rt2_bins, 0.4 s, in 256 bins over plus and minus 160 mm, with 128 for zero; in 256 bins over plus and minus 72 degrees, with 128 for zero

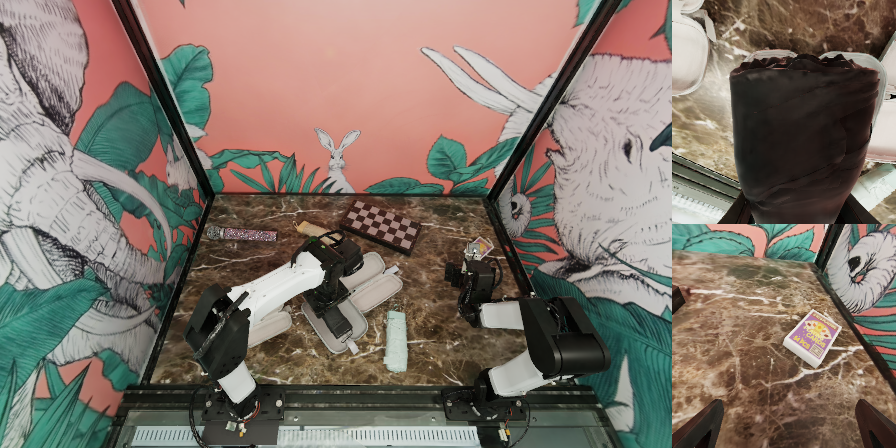R 373 -352 73, 83 -35 -43, -28 -93 22, 93. L 210 99 118, 0 1 -100, 60 -80 0, 48. Camera -129 87 894, 63 -2 -78, 0 -100 2

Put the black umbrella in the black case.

0 128 128 128 128 128 128 0 124 129 112 128 128 126 239
